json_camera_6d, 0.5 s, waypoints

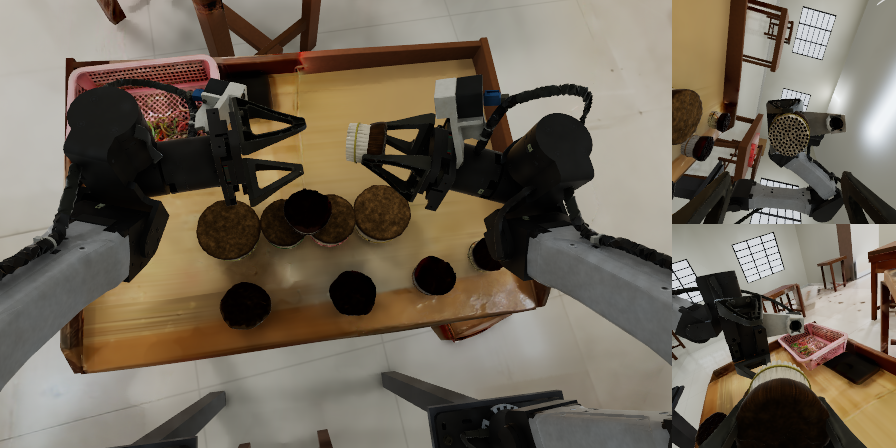R 46 -92 479, -97 -25 -1, 20 -81 55, 48. L -49 -86 469, 96 -18 21, 10 -47 -88, 80. Camera 636, 10 -27 -96
{"right": {"position": [0.046, -0.092, 0.479], "rotation": [0.140, -0.527, -0.838, 0.203, -0.813, 0.545], "gripper": 0.048}, "left": {"position": [-0.049, -0.086, 0.469], "rotation": [-0.257, -0.863, 0.435, 0.102, -0.472, -0.876], "gripper": 0.080}}

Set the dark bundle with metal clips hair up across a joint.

{"right": {"position": [0.050, -0.064, 0.517], "rotation": [-0.154, -0.610, -0.777, 0.431, -0.749, 0.503], "gripper": 0.026}, "left": {"position": [-0.070, -0.041, 0.483], "rotation": [-0.136, -0.954, 0.268, 0.412, -0.301, -0.860], "gripper": 0.082}}
